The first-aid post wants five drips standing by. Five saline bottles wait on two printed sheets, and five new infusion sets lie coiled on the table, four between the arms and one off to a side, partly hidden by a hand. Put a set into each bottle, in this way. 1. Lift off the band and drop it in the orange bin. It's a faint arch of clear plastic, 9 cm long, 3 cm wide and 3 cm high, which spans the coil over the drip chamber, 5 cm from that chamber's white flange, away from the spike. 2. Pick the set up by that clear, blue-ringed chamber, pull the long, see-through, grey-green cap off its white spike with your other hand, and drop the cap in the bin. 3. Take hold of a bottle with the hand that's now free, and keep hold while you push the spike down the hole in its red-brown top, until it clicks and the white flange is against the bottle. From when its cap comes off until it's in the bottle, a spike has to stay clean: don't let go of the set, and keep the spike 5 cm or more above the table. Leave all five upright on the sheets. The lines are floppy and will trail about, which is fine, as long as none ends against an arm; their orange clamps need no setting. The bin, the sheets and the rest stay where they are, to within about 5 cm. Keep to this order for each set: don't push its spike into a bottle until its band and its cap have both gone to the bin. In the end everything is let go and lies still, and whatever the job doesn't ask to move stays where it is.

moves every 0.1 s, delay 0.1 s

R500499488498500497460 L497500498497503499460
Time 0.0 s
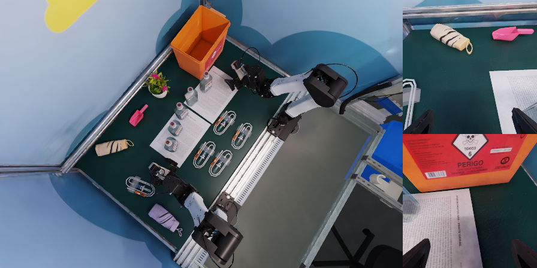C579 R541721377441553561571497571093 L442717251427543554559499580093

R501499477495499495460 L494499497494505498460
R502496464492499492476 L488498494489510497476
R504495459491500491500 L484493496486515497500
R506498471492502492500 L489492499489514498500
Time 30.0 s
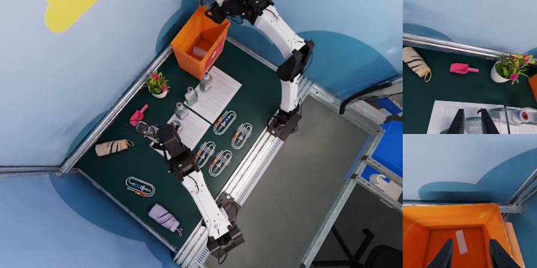C579 R507664423433556549560500580040 L451669291437552557554476581021

L523461529515512515500
L524461530516512515500
L525460532517513515500
L525465530516512515500
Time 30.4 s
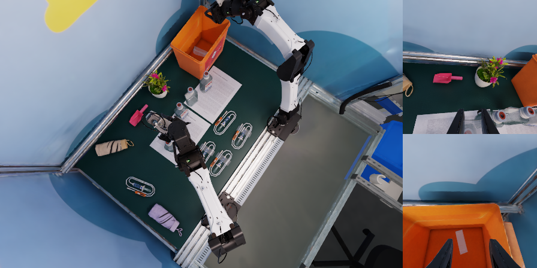C579 R507664423433556549560500580040 L459664300440540569566475571021

L526469532515513515500
L526473534515513515500
L525477534514513513500
L527481535513513513500
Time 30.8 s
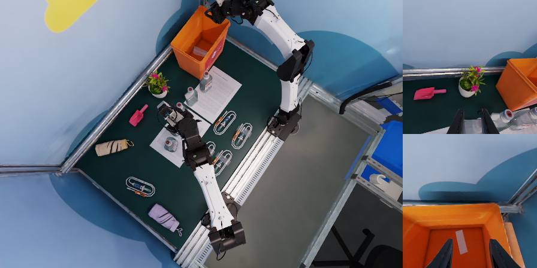C579 R507664423433556549560500580040 L467660311445526580577477560021

L529481535514513514500
L529480534515513514500
L530481534515514514500
L530480533515514514500
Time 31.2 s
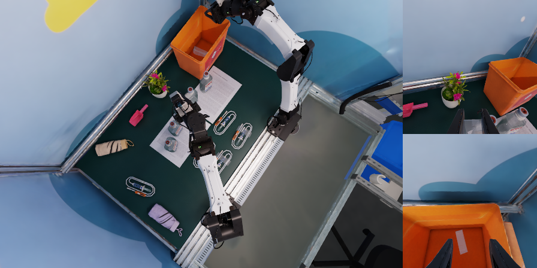C579 R507664423433556549560500580040 L476660322454515588585481548021

L530479532515513513500
L531477533516514513500
L532473534517514514500
L531467533518514514500
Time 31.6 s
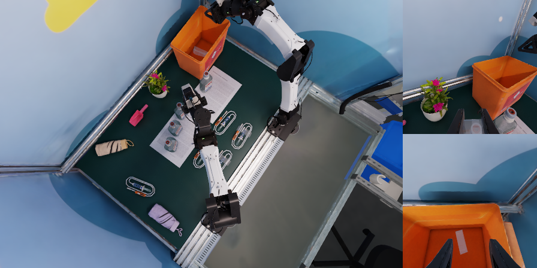C579 R507664423433556549560500580040 L485664333465506593592487536021

L529464535518513513500
L527463536518512512500
L524466537517511512500
L519471538514510510500
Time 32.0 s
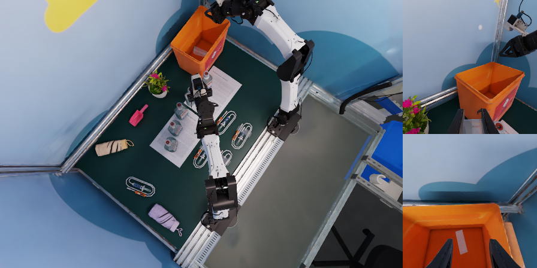C579 R507664423433556549560500580040 L493663346476495597597493524021

L514474539512508508500
L510475536511507507500
L505478536509505505500
L503482538506504504500
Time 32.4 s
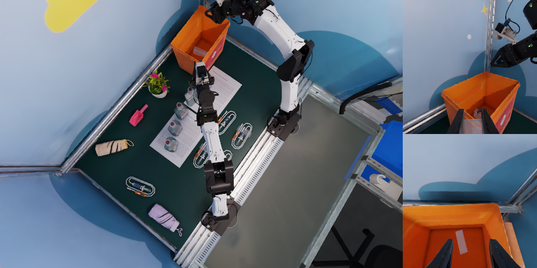C579 R507664423433556549560500580040 L496660360482485597598497517021

L501487535503503503500
L500493536501503503500
L499498537500502502500
L500500534
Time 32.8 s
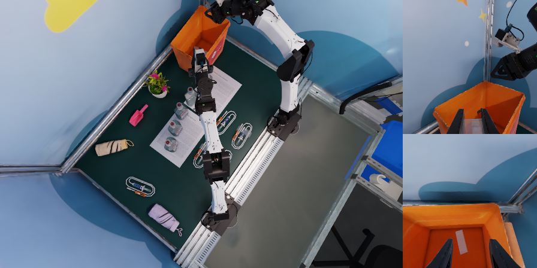C579 R507664423433556549560500580040 L494657372484480597599498516021

L501512525498502501500
L502520517496502501500
L502521512497502501500
L502512507
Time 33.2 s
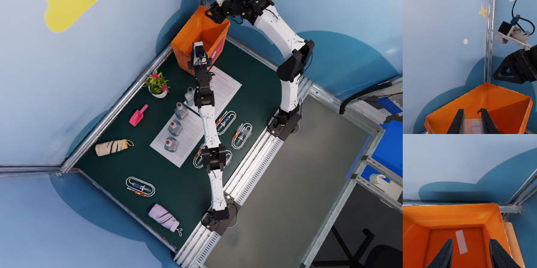C579 R507664423433556549560500580040 L493662381484482597599498516021

L502506504
L503500502502502502500
L503495501504502502500
L503496501504502502500
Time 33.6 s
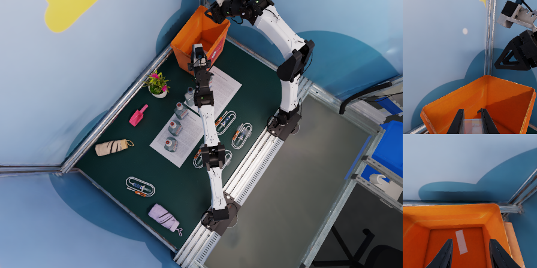C579 R507664423433556549560500580040 L493667382484484597599498516021

L503498501504502502500
L503497501504502502500
L503495501505502502500
L503490500505502502500
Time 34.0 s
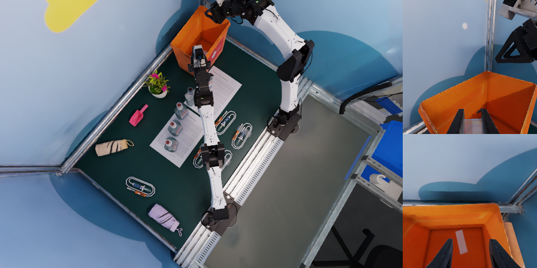C579 R507664423433556549560500580040 L493671383484486598599498516021

L504487499505502502500
L504485498505502502500
L504484498505502502500
L504484498505502502500
L504484498505502502500
L504485498505502502500
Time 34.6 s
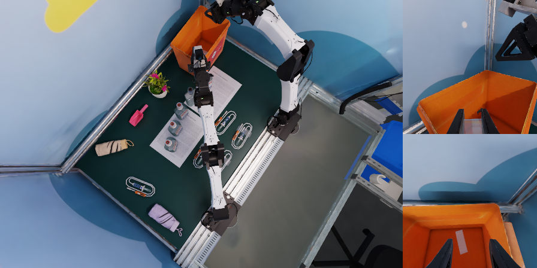C579 R507664423433556549560500580040 L493672384484485598599498516021

L503488498504501502500
L502492498503501501500
L501495499
L500497499
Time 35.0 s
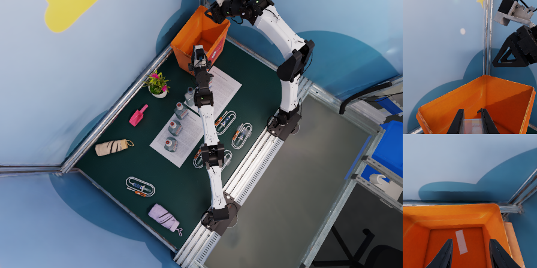C579 R507664423433556549560500580040 L494669383486481597599499514021

hold
hold
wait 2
L499501500499500500535
L499499500500499500535
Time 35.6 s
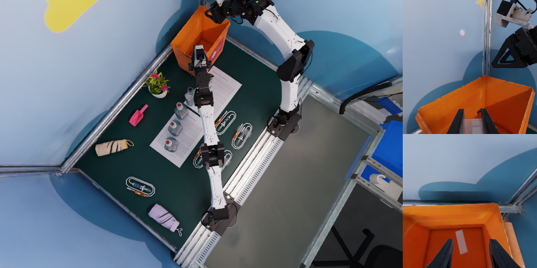C579 R507664423433556549560500580040 L494669383486481597599499514028

L499498499500499500519
L499498499
L499498499
L499494499
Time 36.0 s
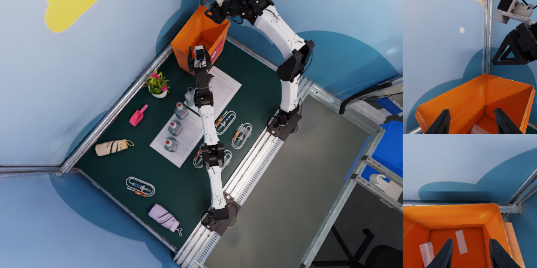C579 R507664423433556550560500580040 L494670384486482597599499514055

L499492499
L499492499
L500490494
L501488489
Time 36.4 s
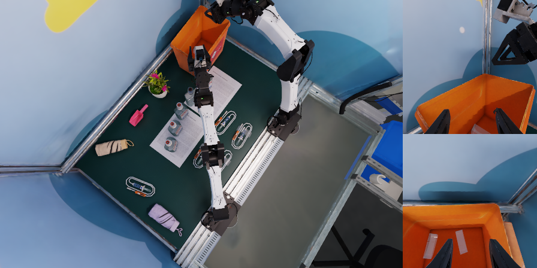C579 R507664423433556550560500580040 L494670384486482597599499514055

L503484478
L504472470503500501500
L505468461501502502500
L506467456497504504500
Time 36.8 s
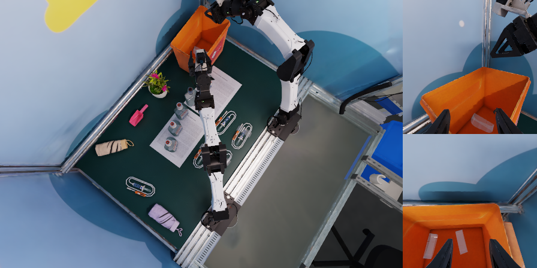C579 R507664423433556550560500580040 L495671377486489598599500514055

L504476465496504504500
L506485466491506505500
L504500465484507506500
L501515474483506504500
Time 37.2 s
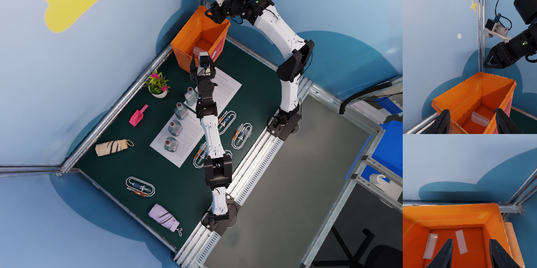C579 R507664423433556550560500580040 L499659365490491599599504510055

L503519473481507504500
L506525472478508505500
L512537468473509506473
L515538466472510506473
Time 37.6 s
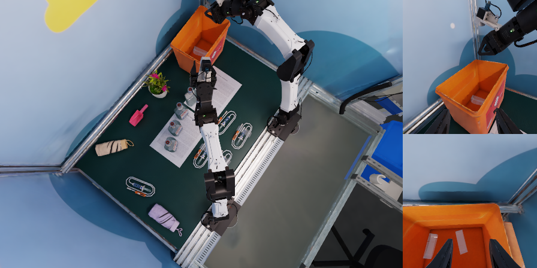C579 R507664423433556550560500580040 L500660356496507600599511503049

L518543469471510506485
L521551471470510506500
L523559473469510506500
L526562473468510506500
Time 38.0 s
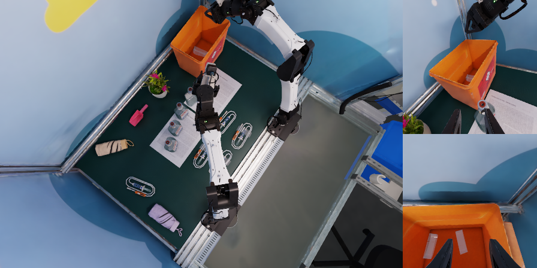C579 R507664423433556550560500580040 L504666347502529596598518493029

L522549479476508504500
L521543478477508504500
L520539477478508504500
L515530481482506503500
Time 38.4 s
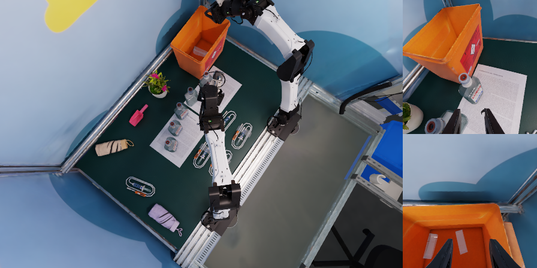C579 R507664423433556550560500580040 L511680341506552585596520481029

L518530481481506504500
L519533480479507505500
L514529484483505504500
L515538482480505505500
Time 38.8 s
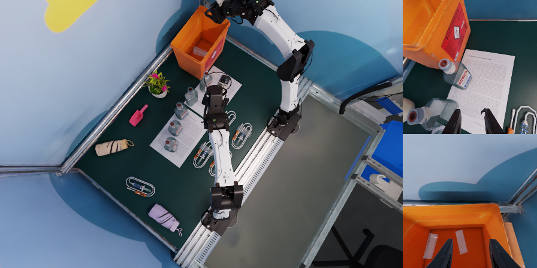C579 R507664423433556550560500580040 L517685336510564576593520471029

L515550479475505505500
L511545484479504504500
L514549481477505505500
L515552477474505506500
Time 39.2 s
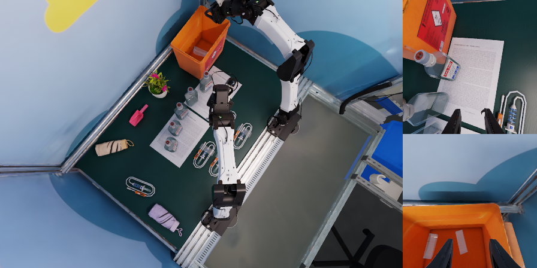C579 R507664423433556550560500580040 L522691331511575565591520463029

L511543482479504505500
L514546479477505505500
L515549474474505506500
L510542480478504505500
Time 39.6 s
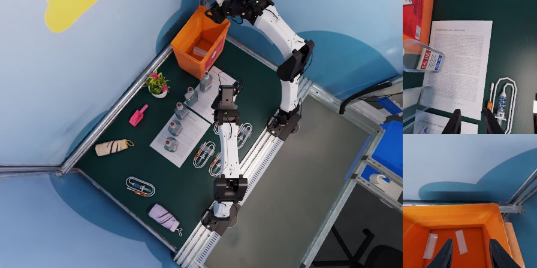C579 R507664423433556550560500580040 L527699327510585551587518455029

L513546476476505505500
L514549471474505506500
L510541476478503505500
L510544476477504506500
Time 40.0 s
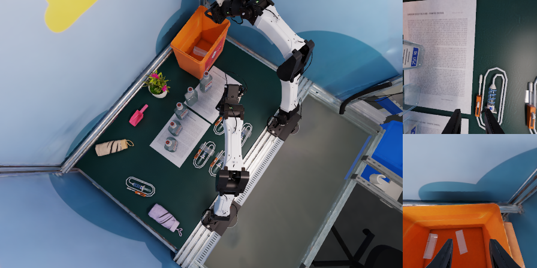C579 R507664423433556550560500580040 L533708323508593536584514447029

L506543477477504506500
L504543479477504506500
L501537479481502504500
L499535479482502504500
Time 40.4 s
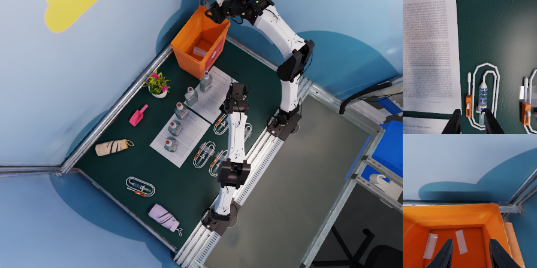C579 R507664423433556550560500580040 L536715321505597523581510441029

L497531482483502504500
L497531486484502504500
L498532486484502503500
L498532483484502503500
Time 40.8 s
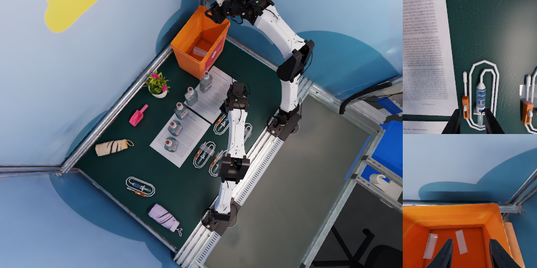C579 R507664423433556550560500580040 L536719320503599516579507439029

L498529483485501503500
L498528483485501503500
L498528483485501503500
L498525484486501503500
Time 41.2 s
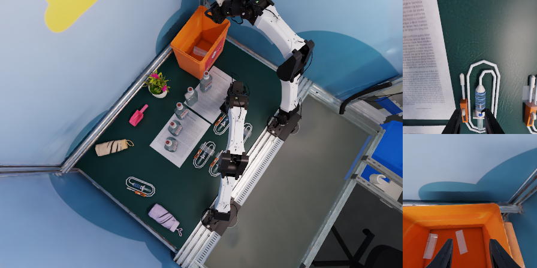C579 R507664423433556550560500580040 L536723320502599511578505438029

L498523482487501502500
L498520482489500502500
L498519483490500502500
L498519484490500501500
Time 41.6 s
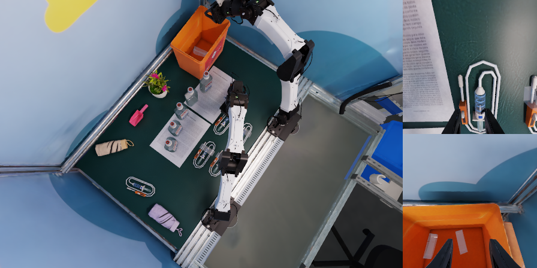C579 R507664423433556550560500580040 L536724320501600507577504437029

L498517485491500501500
L498517486491500501500
L498515489493500501500
L499512492495500501500
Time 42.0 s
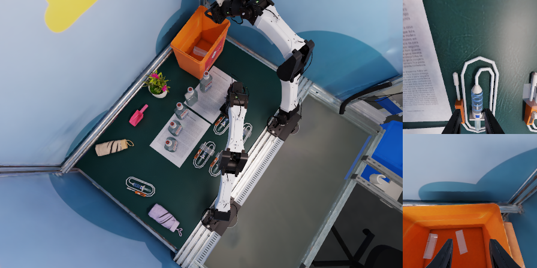C579 R507664423433556550560500580040 L536727317500600503577502436029

L499506496
hold
L500498501
L500499501
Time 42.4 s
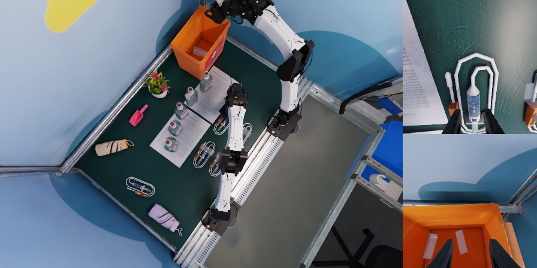C579 R507664423433556550560500580040 L536729316499600499577500436029

L500499501
L500499501
L501499501
L501499501
hold
L500498501
hold
L500498502
L501505502500498500500
L502511502499497501500
L502516502498497502500
L502521502498496502500
L502519503499497501500
L501514504501497501500
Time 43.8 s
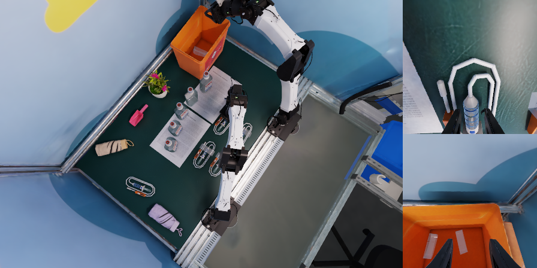C579 R507664423433556550560500580040 L536734315498600496578499437029

L500510503
L500508502
L500503503
L500503503
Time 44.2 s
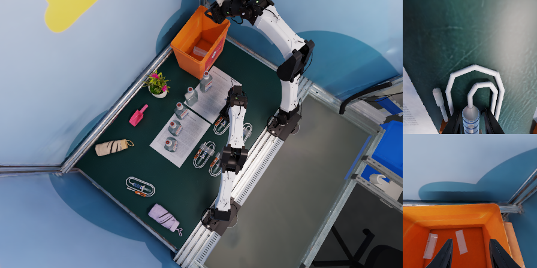C579 R507664423433556550560500580040 L536736315497600496578500438029

L500503502
L500503502500498500494
L500503502500498500494
L500503501
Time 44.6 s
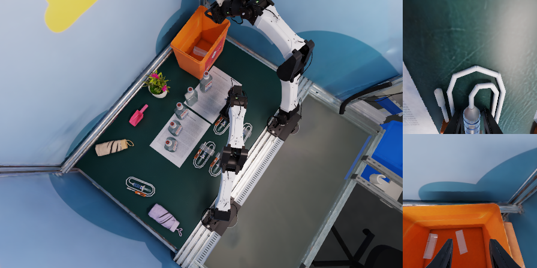C579 R507664423433556550560500580040 L537736315497600496579500439025

L499503501
L499503501
L500503501
L500503501500500499476
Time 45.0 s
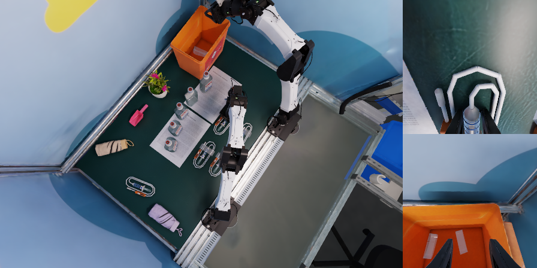C579 R507664423433556550560500580040 L537736316497600496579500439023

L499502501500500499477
L499502500500500500483
L500502500500501500483
L500502500500501500484
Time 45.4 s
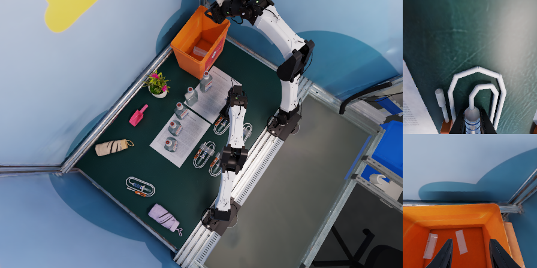C579 R507664423433556550560500580040 L537736316497600496580500439017

L500496500502498497490
L500489500504496494490
L502476500507492489490
L503463501511488484490
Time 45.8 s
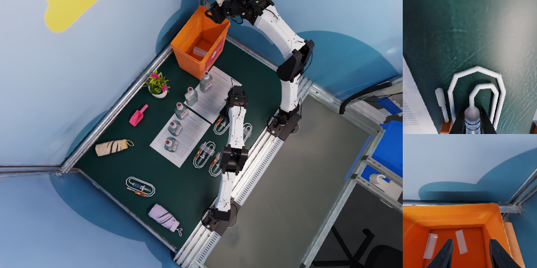C579 R507664423433556550560500580040 L537736316498600498580500440017

L503453503512485481490
L504444506514483480490
L505438514516481480490
L505436516516480480490
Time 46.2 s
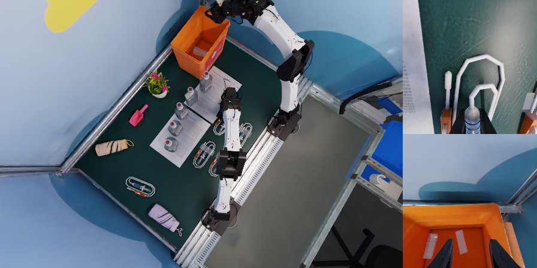C579 R507664423433556550560500580040 L535732314512599504588491453017

L504438516514479481490
L502442515512478481490
L501446514510477482490
L500447513509477482490
